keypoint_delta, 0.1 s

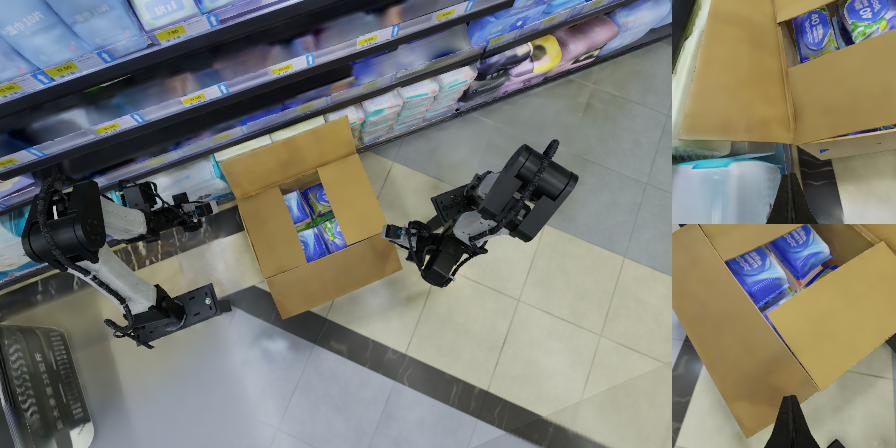R 153 1008 136, -67 72 17, 24 -1 97, 0. L -335 1014 237, 68 60 42, 25 35 -90, 0. Camera 1251, 0 98 18, 100 0 0

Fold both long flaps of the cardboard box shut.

R499499498499500499499500499 L499497506499498507499496506
